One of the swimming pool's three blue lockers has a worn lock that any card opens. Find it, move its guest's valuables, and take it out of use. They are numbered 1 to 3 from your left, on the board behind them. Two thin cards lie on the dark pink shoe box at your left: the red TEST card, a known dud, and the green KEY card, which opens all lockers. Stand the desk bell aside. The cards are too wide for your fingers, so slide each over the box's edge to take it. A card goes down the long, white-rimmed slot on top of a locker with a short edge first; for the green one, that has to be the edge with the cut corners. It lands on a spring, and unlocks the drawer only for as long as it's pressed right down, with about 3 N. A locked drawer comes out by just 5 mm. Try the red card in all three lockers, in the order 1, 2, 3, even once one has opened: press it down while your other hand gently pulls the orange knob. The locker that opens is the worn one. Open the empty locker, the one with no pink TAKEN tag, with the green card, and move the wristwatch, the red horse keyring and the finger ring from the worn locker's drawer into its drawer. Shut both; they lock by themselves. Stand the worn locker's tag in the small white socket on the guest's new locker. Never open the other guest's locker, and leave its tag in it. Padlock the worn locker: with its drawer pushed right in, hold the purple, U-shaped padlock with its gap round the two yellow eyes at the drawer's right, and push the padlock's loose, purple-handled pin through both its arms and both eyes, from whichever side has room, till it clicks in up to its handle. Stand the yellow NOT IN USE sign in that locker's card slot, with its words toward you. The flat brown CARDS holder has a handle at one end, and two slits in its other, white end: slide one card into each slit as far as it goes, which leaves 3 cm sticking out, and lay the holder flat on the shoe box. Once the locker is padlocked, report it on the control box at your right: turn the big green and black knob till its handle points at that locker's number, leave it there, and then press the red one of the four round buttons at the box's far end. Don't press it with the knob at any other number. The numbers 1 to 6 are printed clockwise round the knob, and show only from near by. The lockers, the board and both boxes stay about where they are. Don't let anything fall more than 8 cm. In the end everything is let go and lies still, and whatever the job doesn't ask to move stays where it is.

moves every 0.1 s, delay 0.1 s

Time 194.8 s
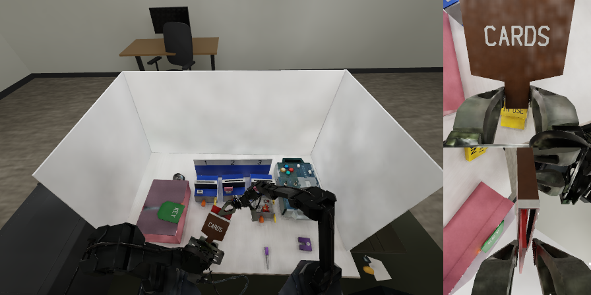C546 R488702345415532458497417444015 L477720323505582557591520463030

R504501505
R504500505
R503500504
R508494513
R512487521
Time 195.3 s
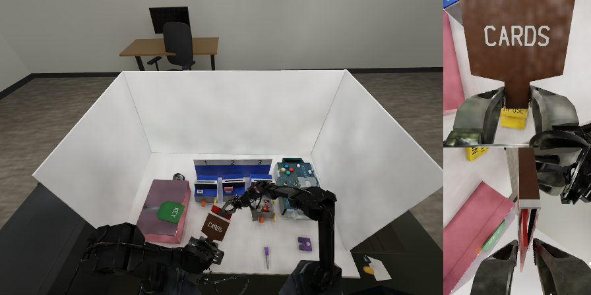C546 R489702346415532458497417444015 L477720323505582556591520463030

R514481529
R513478531
R508484521 L487487503500493492490
R502490511 L474473505500485484490
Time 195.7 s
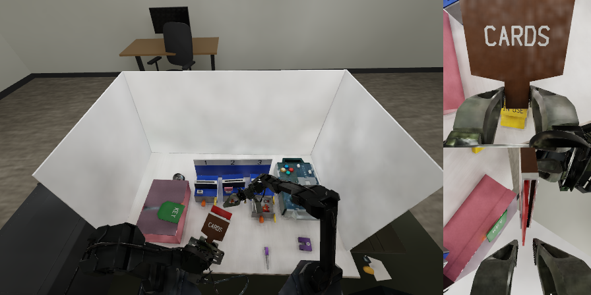C546 R494697353415532458496417444015 L477720323506582556591518464030

R499495505 L465471509500480480490
R498495503 L463475510499478481490
R498496503 L465482514498475487490
R498496503 L467487517496472493490
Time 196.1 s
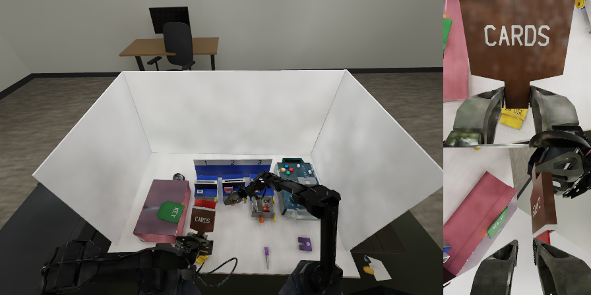C546 R495696355415532459496417444015 L466709327512581558599493490030

R498497502 L471493520493470499490
R499498501 L477494523492471501490
L479497526490472503490
L481499528489472504490
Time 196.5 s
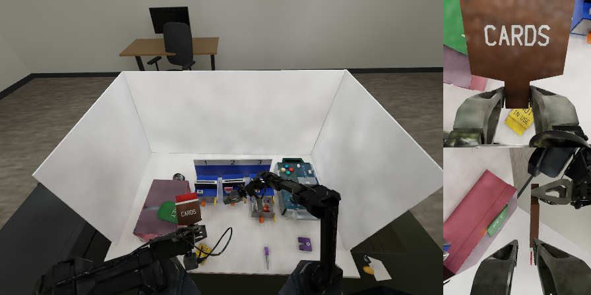C546 R495696355415532459496417444015 L457707333494585552597494522030

L480500530489471502490
L480502532488472500490
L478502534489472498490
L477501536490471496490
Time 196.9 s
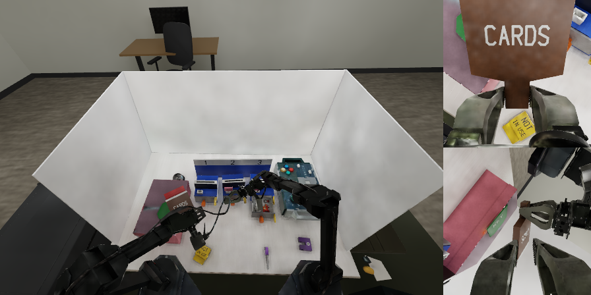C546 R494696355415532459496417444015 L450707344475592531582503558030

R494501496491508506500 L475501539491472493490
R489502492482516511500 L473501542491472491490
R487506487476521513500 L470501546492473489490
R486509486474524513500 L468501549494473487490
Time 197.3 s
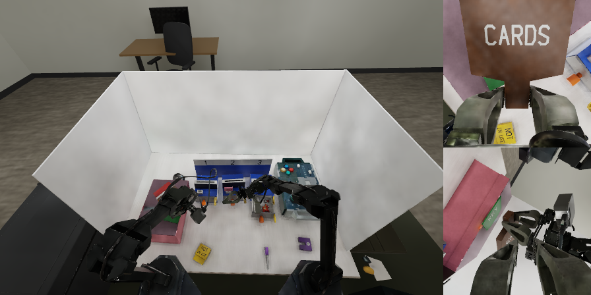C546 R491695354406516468499409458015 L441708358476596511558506581030

R485511484475526511505 L467501553497475484490
R484513484476528509505 L466500555498477483490
R483515482478529506505 L466504550501482484490
R483516482481529504500 L467509542502486486490
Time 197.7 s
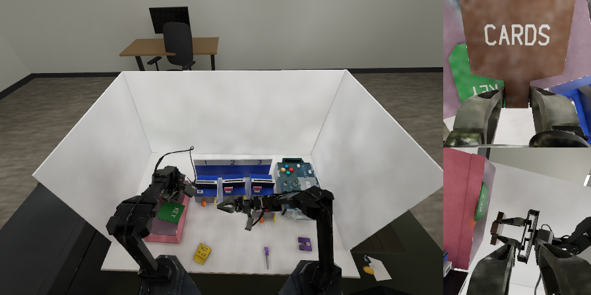C546 R484696350400496499504402483020 L431710376493600501535502594030

R484518481486528501500 L473516528502491492490
R484518480489527499500 L477520517502496496490
R485519480492526497500 L488517511
R486520481495525496500 L494513507
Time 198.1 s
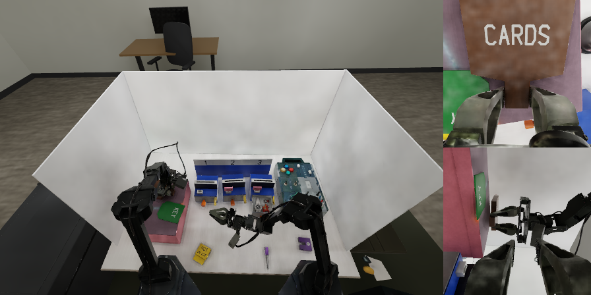C546 R476698343405494532504400494021 L423718383500600500528500596030

R487521481496524495506 L497504506
R488520482497524495506 L498499504
R486522483497525496505 L498497503
R482521485497527499500 L498497502
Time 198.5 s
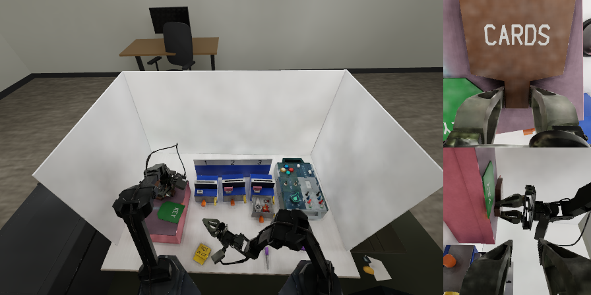C546 R469703337419498558500400497027 L423720384500600501528499596030

R478528494497522500500 L498497502502499500521
R477534502497517500500 L498497502501499500521
R479537513498510500500 L498497501501500500515
R480537517499505500500 L499497500
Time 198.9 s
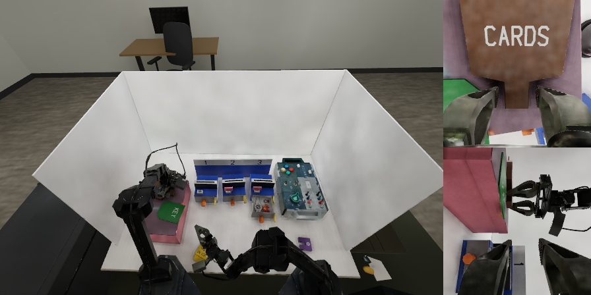C546 R461712335432499573501400500028 L423720384500600501528499596048

R488525513 L500497501
R497513509 L500497501
R500504505 L500489501
R501502502 L500482500
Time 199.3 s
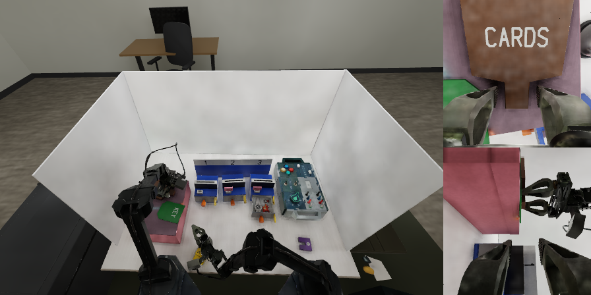C546 R457719338434500576502400501028 L423719384500600502528498596050

R501501502 L500477500
R501502502 L499476500
R501502502 L488485485
R501501502 L478495468499500500500
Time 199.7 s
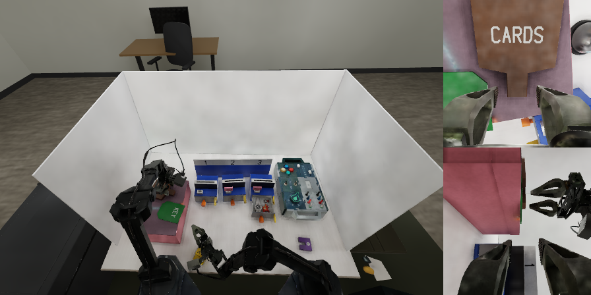C546 R457719339434500575501400501028 L422711383500600503529497596050

L471503455498498500494
L469506451498498500494
L475513457499498500495
L480519464
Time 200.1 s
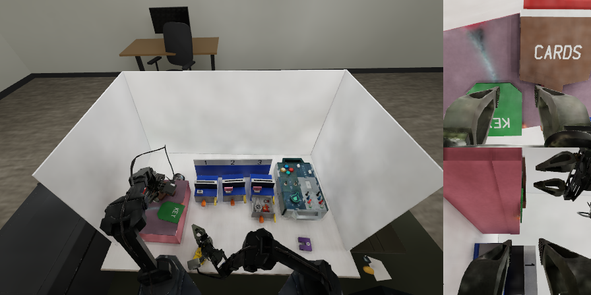C546 R457719339434500575501400501028 L412711370500600502527498596044

L491524478
L498525489
L502523495
L504521495497500499500
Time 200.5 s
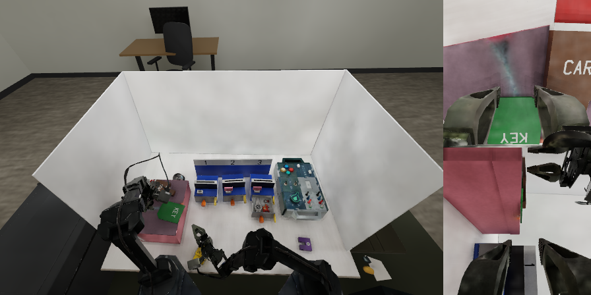C546 R457719339434500575501400501028 L407716365500600504526496597043

L503515495497500499500
L504512494497500499500
L504510494497500499500
L504509495497500499500
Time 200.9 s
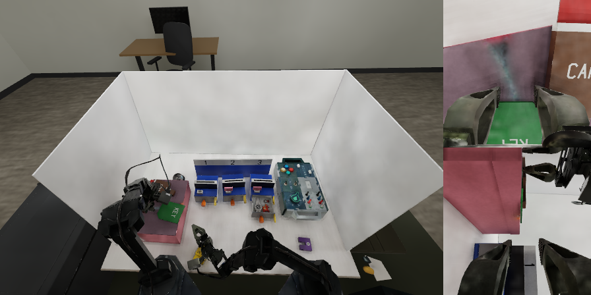C546 R457719339434500575501400501028 L407719365499600504525496597043

L504509495497501499500
L504509494497500499500
L503506496
L502504497
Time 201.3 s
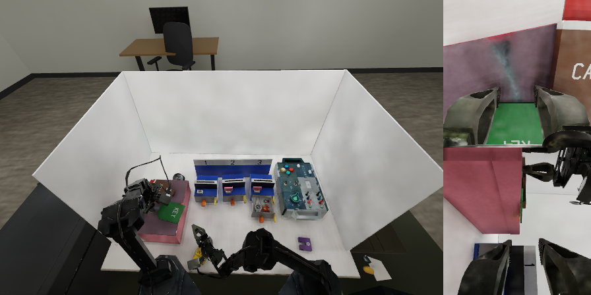C546 R457719339434500575501400501028 L407720364500600503525497597043

L502504498
L502503498
L502504498
L502504498
L502503499
L502504498
L502504498
L502504498
L502503499
L502503499
L502504498
L502504498
L502503499
L502504498
L502503499
L505501498
L508500496
L509500496
L510500498
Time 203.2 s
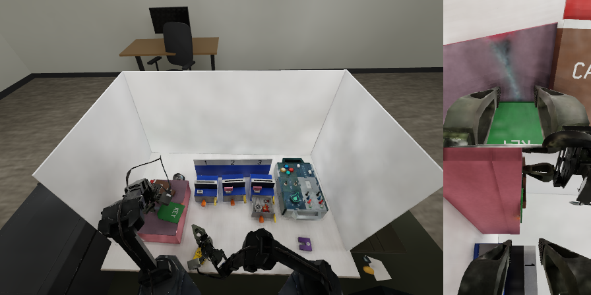C546 R457719339434500575501400501028 L408720363499600502525498597043

L511500497500496499500
L512500494500492499500
L515500491500487499500
L516500489500483499500
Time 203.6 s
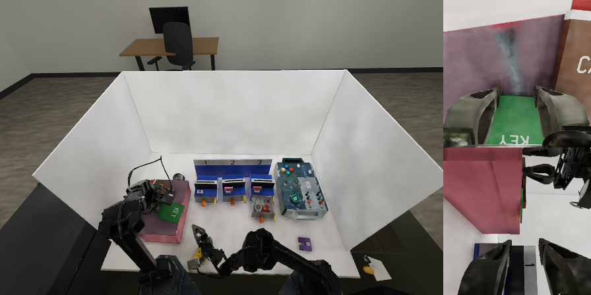C546 R457719339434500575501400501028 L411720362499600502515498599043

L517500489500481499500
L519500488500481499500
L515500491500486499500
L511500493500491499500
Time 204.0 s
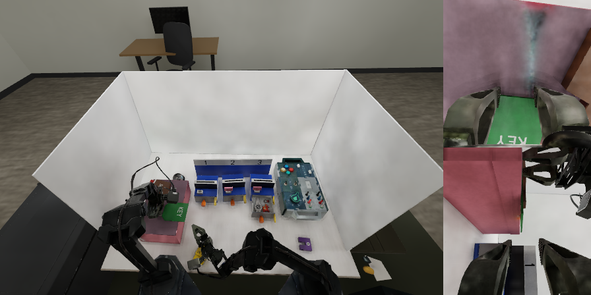C546 R457719339434500575501400501028 L416720358499600502492498600042

L506500496500496499500
L503500499
R495500506 L503500499
R489500512 L503500499
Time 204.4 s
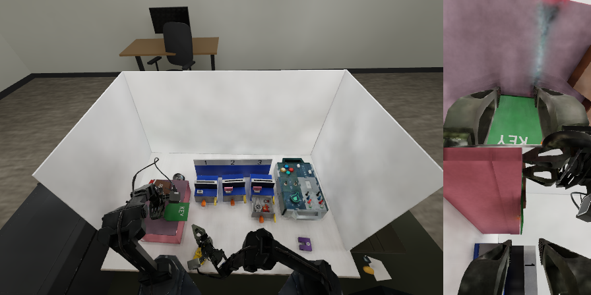C546 R457720339434500575501400501028 L417720357500600502489498599042

R486500519 L503500499
R484500521501500499500 L502500499
R488501513 L502500500
R489501511 L499494499
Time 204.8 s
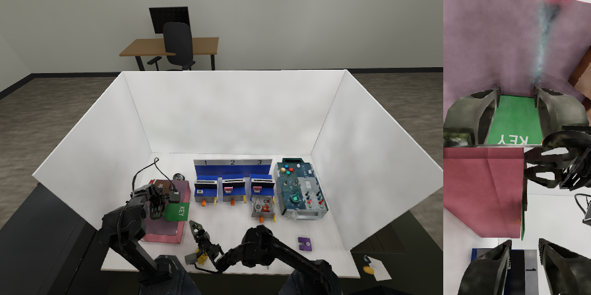C546 R453720345434501575500400501028 L417720357500600502488498599042

R488500511 L497489499
R489500511 L495487500
R492500509 L493489502
R495499505 L492488505
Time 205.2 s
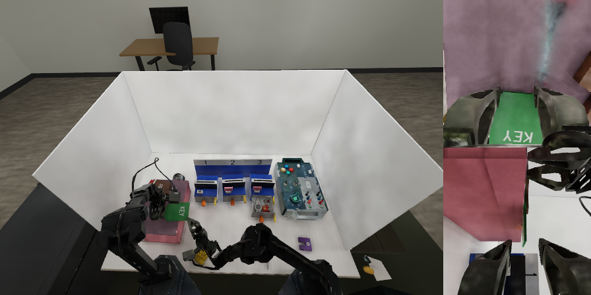C546 R450720348434501575500400501028 L418718355501600499489501599042

R497499502 L491488506502499501500
R497499501 L490487507503499502500
R497499501 L490488506503499502500
R497499501 L490488506503499501500
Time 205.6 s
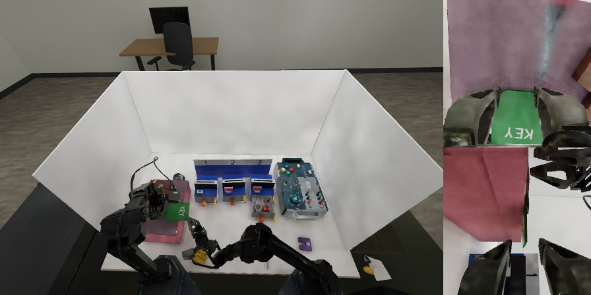C546 R450720348434501575500400501028 L418716355501600499489501599042

R498499501 L490488506
L490488506
L491490507503500502500
L492492507
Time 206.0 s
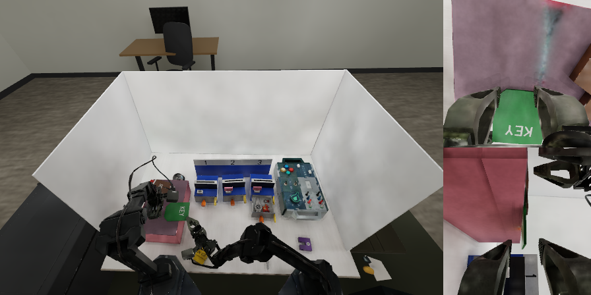C546 R449720348434500575500400500028 L417714355501600499489501599042

L493494506
L493494506
L493494506
L494494506
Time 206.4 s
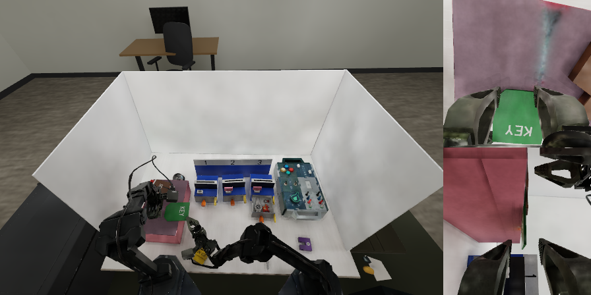C546 R449720348434500575500400500028 L416714355501600500489500599042

L494495504
L496497503
L498499502
L499499502
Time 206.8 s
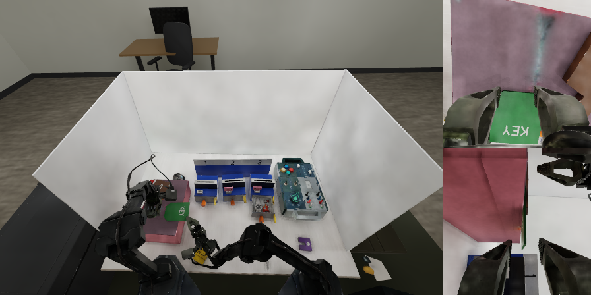C546 R449720348434500575500400500028 L415713356500600502489498599042

hold
hold
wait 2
R506500499500497500500
R512500498500495500500
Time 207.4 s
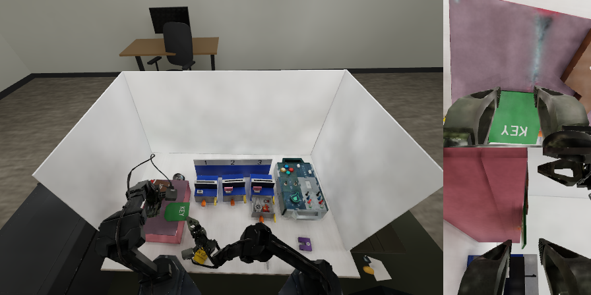C546 R449720348433500574500400500028 L415712356500600502489498599042

R513500499500496500500
R507497503500495500500
R501493505500494501500
R500492508499494501500
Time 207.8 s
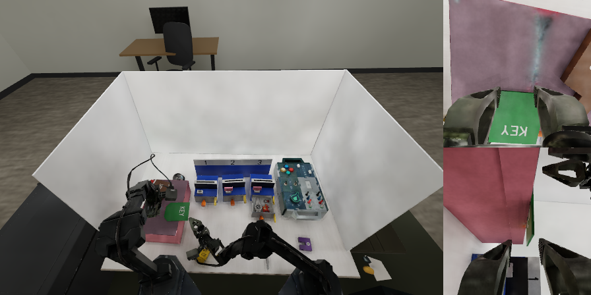C546 R452722349428501570499400500028 L415712356500600502489498599042

R500492507499495502500
R500492506500496502500
R499493504500496501500
R499493504500496501500
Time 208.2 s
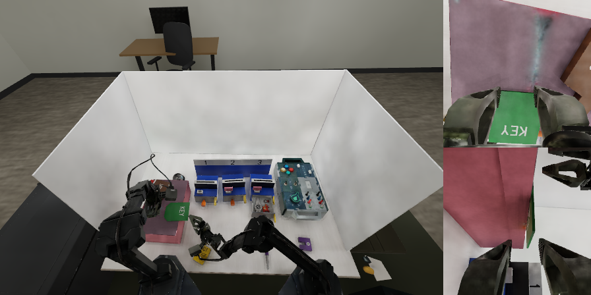C546 R451722352425501566499400500028 L415712356500600502489498599042

R499493505499496501500
R500492504
R500492502
R499491499
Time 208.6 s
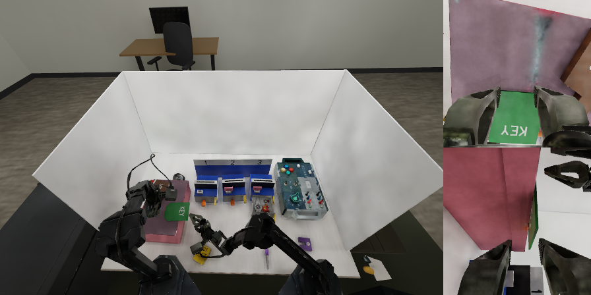C546 R452722353423502563498400501028 L415712356500600502489498599042

R499491499
R499491499
R499491499
R500492499
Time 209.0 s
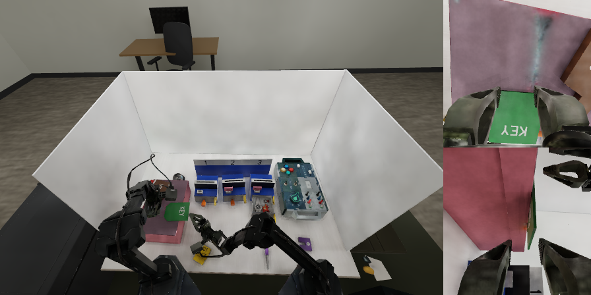C546 R451721353423501563499400501028 L415712356500600502489498599042

R501496499
hold
hold
hold
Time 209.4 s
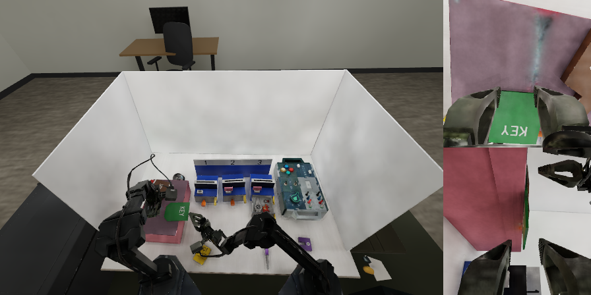C546 R452720353423501563500400501028 L415713356500600502489498599042

hold
R491499506
R483499512
R478498517
R479503518
R488507513
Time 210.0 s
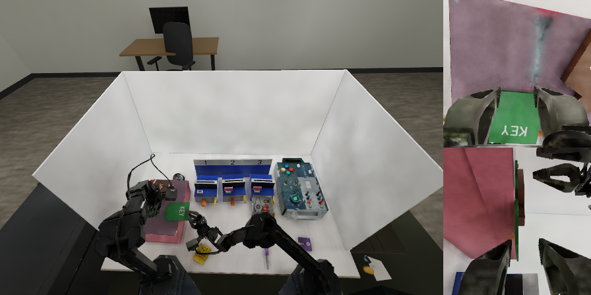C546 R445717357422500563501400501028 L415713356500600502489498599042

R495509508
R498509504
R499509503
R500508503
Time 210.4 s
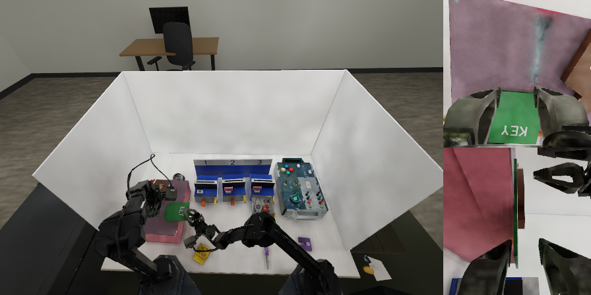C546 R444717358422500563501400501028 L415713356500600502489498599042

R500509503
R500506503501500500472
R500502502501500500472
R500501501500500500485
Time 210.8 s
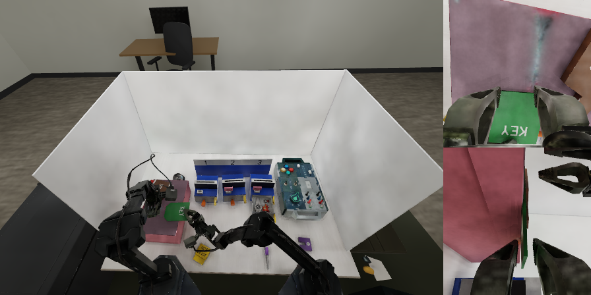C546 R444720359422500563500400501003 L415713356500600502489498599042

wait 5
R504493497
R508484495
R520471491504490498498
R528458488508479495498
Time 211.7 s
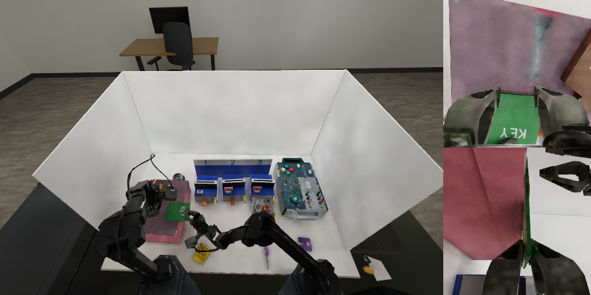C546 R446717356420501559498400500003 L415713356500600502489498599042

R533453495511474495498
R534455500512473496498
R528459507515474496498
R522462513518474496498
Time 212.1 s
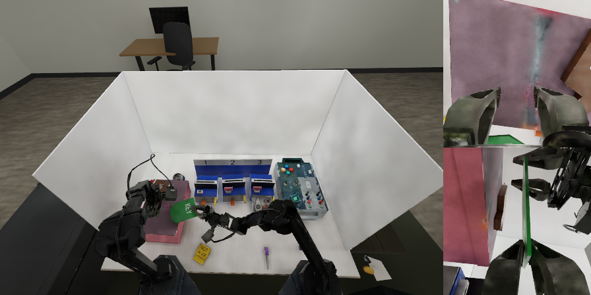C546 R456702357405500531495401484003 L415713356500600502489498599042

R516464522523476495498
R512462530527477495498
R509465532530479493498
R508466531531481492498
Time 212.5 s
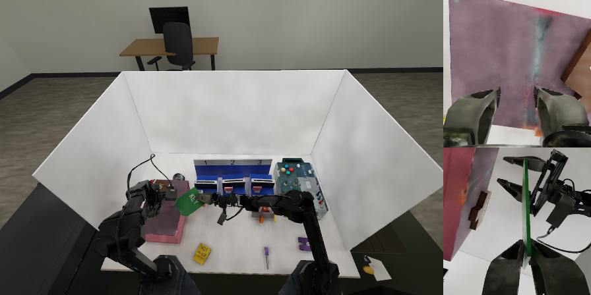C546 R462693366400503503496411455003 L415713356500600502489498599042

R507467529532483490498
R507469528532485488498
R506472527532486487498 L514500500500512504500
R506473529532488486498 L528499502501525508500
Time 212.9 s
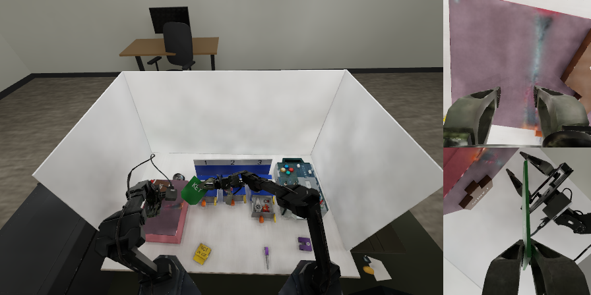C546 R465685376403521487496434425003 L415713357498600502491498600042

R505480529531490484498 L539498501502535510500
R505489530531491482498 L540497500503536511500
R502499532530492480498 L538498500503536511500
R501509533529493479498 L538498500503536511500
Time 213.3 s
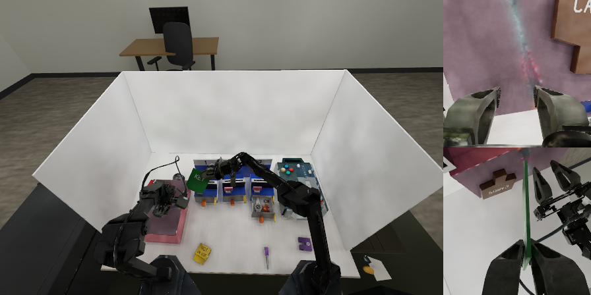C546 R467681386413548488495466406003 L429712357488599508534496594042

R500515533527495479498 L538500500504536511500
R497517530527495479498 L538501500504536511500
R494519517518496486498 L538504502503537511500
R494520508510498493498 L537506503502536511500
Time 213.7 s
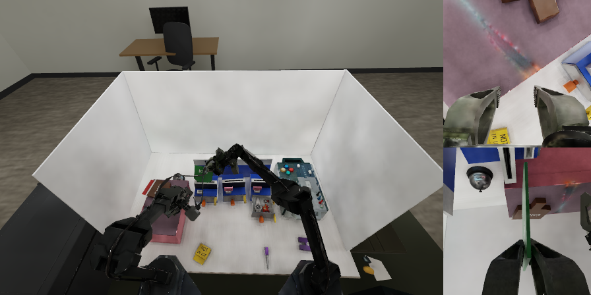C546 R469688397429570500495495400003 L443712358482596520572499569042

R495512503505499498498 L537513506500536511500
R495505500503499500498 L537519508499536512500
R496502498 L536525515498536513500
R495501497 L536528522499536513500
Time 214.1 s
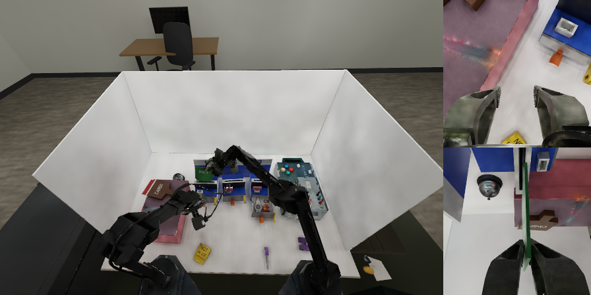C546 R469691399430572503494498400003 L456718361480594528594511531042

R496501497 L529533529499531512500
R496501497 L523537533499527511500
R496501497 L511537532500517507500
R497501497 L502535528500509503500
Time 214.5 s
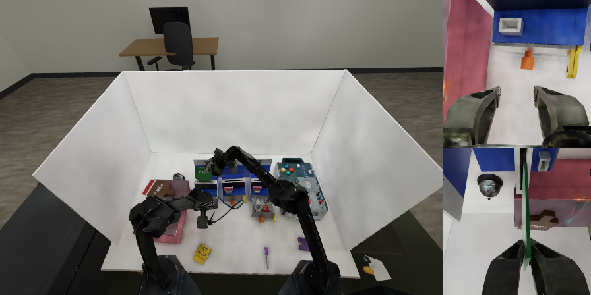C546 R468691398430571503495499400003 L465731371478592534597523499042

R498499498 L499521517501503501500
L496507510
L498500504
L498499502
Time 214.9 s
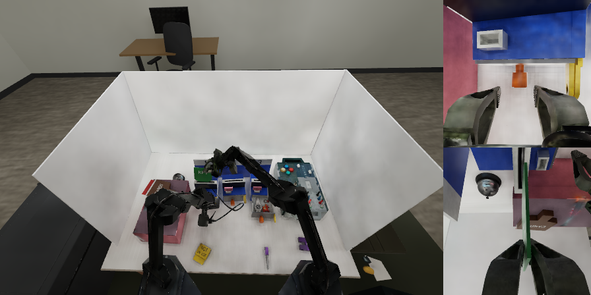C546 R468691398430571503495499400003 L465736375479591535597524496042

L498498501
L498498501
L498498501
hold
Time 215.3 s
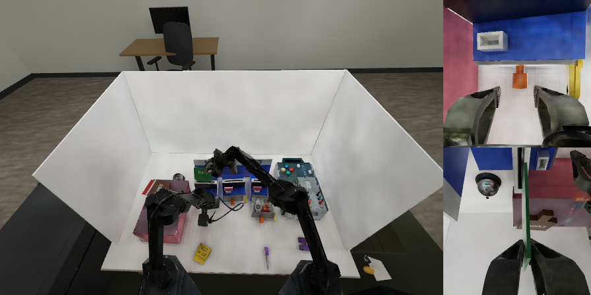C546 R468691398430571503495499400003 L465736375479591535597524496042

hold
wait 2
R501502500 L500508504
R501502501 L500516508
R500502501 L500516507
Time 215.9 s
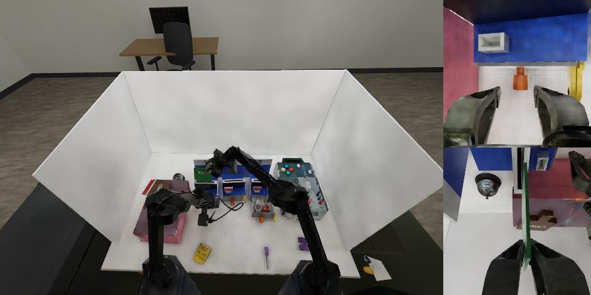C546 R468692398430571502495499400003 L465738377479591536597524497042

R500502501 L499514506
R500504500 L500514506
R500505500 L500511504
R500504501 L501506502
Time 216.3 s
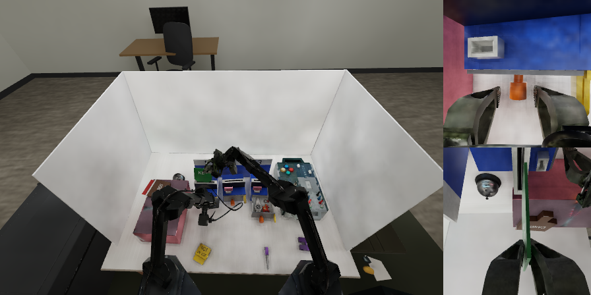C546 R468692398430571503495499400003 L464742378479591536597524497042

R500505500 L500503501
R500504500 L501503501
R500506500 L500502500
R500506500 L500502500
